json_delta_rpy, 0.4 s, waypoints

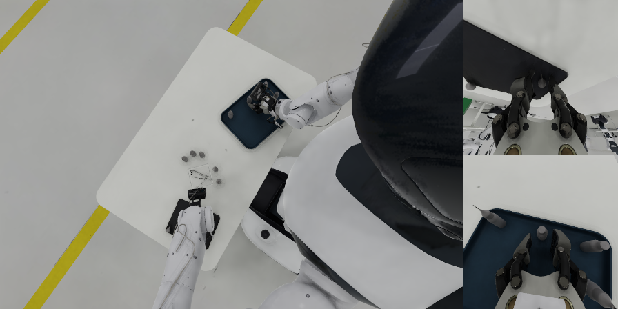R 364 -265 33, 85 1 -53, 1 -100 0, 40. L 245 277 21, -5 7 -100, -76 -65 -1, 25. Camera 212 137 972, 10 -15 -98, -84 -54 0

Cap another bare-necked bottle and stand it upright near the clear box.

{"right": {"position": {"x": 3.0, "y": -1.0, "z": -4.2}, "rotation": {"roll": -0.3, "pitch": 0.4, "yaw": -0.4}, "grip": 0.00}, "left": {"position": {"x": -0.1, "y": 0.4, "z": -2.8}, "rotation": {"roll": -0.3, "pitch": 0.4, "yaw": -0.1}, "grip": 0.00}}
